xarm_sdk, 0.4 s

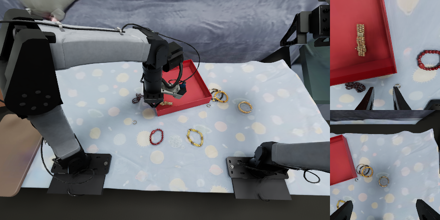R 272 -346 311, 48 1 -88, 2 -100 -1, 92. L 220 61 82, -5 5 -100, -99 -10 4, 29. Camera -80 9 548, 50 1 -87, 2 -100 0
right.set_servo_cartesian([271.8, -346.5, 311.0, -179.7, -28.7, 1.1])
right.set_gripper_position(850)
left.set_servo_cartesian([219.8, 61.1, 82.3, 177.6, 2.9, -84.5])
left.set_gripper_position(272)

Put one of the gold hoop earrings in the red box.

right.set_servo_cartesian([271.8, -346.3, 311.2, -179.7, -28.7, 1.2])
left.set_servo_cartesian([189.9, 109.1, 91.1, 178.5, 1.4, -80.2])
left.set_gripper_position(275)
